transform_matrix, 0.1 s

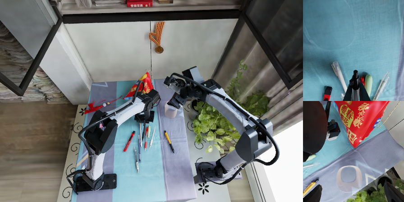R 359 -103 195, 37 48 -79, 85 -52 8, 91. L 291 52 45, 0 0 -100, -19 -98 0, 9. Camera -95 32 933, 51 -3 -86, -8 -100 -1
right matrix: 0.377 0.848 0.372 0.359 0.704 -0.523 0.480 -0.103 0.601 0.081 -0.795 0.195; gripper: 0.091
left matrix: 0.981 -0.194 0.000 0.291 -0.194 -0.981 -0.001 0.052 0.000 0.001 -1.000 0.045; gripper: 0.009

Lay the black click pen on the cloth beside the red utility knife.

right matrix: 0.453 0.782 0.428 0.350 0.650 -0.619 0.441 -0.101 0.610 0.078 -0.788 0.197; gripper: 0.088
left matrix: 0.988 -0.149 0.032 0.290 -0.149 -0.989 -0.027 0.081 0.036 0.022 -0.999 0.082; gripper: 0.000
